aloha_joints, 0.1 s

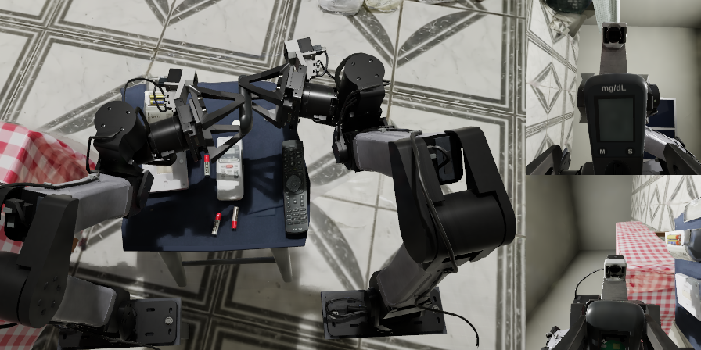R joints 9 99 39 57 -67 88, 345 -13 185, 24 97 0, -2 0 -100, 48. L joints -15 90 27 64 59 -93, 299 7 185, 28 -96 -1, 3 0 100, 92. Camera -43 -28 814, 36 0 -93, -4 -100 -1
[-0.255, 1.567, 0.475, 1.116, 1.027, -1.615, 1.00, 0.160, 1.728, 0.683, 1.003, -1.172, 1.529, 0.52]

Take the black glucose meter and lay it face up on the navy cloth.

[-0.270, 1.559, 0.476, 1.098, 1.000, -1.593, 1.00, 0.160, 1.728, 0.683, 1.003, -1.172, 1.529, 0.28]
